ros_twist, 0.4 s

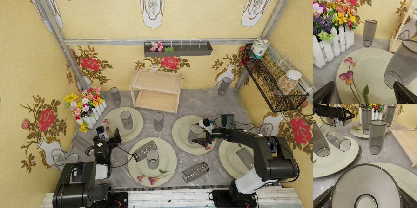R 304 -152 106, 22 92 -33, 97 -24 -2, 90. L 327 331 104, 97 10 -22, 13 -98 14, 91. Camera -125 61 887, 64 0 -77, -2 -100 -1

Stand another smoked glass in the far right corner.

right_twist: {linear: {x: 0.000, y: 0.000, z: 0.001}, angular: {x: -0.01, y: 0.01, z: 0.00}}
right_gripper: {position: 0.091}
left_twist: {linear: {x: 0.000, y: 0.000, z: 0.000}, angular: {x: 0.00, y: 0.00, z: 0.00}}
left_gripper: {position: 0.091}
